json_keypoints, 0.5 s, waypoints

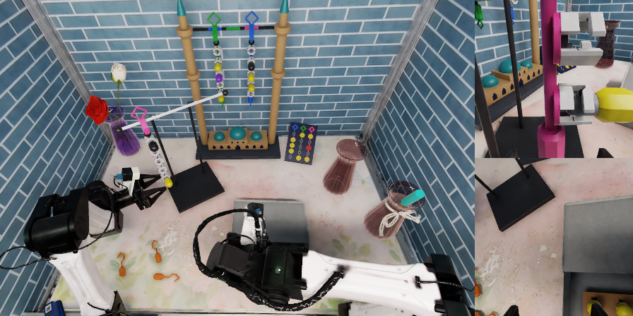R 178 -27 221, 73 21 -64, 2 -96 -29, 50. L 401 249 148, 48 -88 0, -88 -48 1, 55. Camera -89 -39 847, 65 3 -76, 1 -100 -3
{"right": {"points": [89.7, -52.0, 298.6, 177.1, 6.8, 231.3, 178.7, -60.1, 211.2]}, "left": {"points": [343.7, 354.0, 147.4, 368.4, 230.8, 148.1, 434.0, 266.6, 147.1]}}

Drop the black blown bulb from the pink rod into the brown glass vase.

{"right": {"points": [138.6, 5.3, 331.8, 233.7, 82.6, 306.6, 245.3, 24.0, 269.2]}, "left": {"points": [358.0, 333.9, 145.2, 382.2, 210.6, 144.8, 448.1, 246.3, 143.8]}}
